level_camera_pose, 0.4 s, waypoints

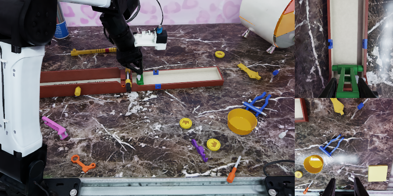R 363 348 473, -1 98 20, 100 1 0, 26. L -36 471 590, 34 94 4, 8 1 -100, 33. Camera 540, -2 72 70, 100 2 0
R591587368499598520600501500026 L491618397534594504508501400033

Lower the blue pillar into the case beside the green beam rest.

R589594370497600509599504485035 L490615397534594504507501400033
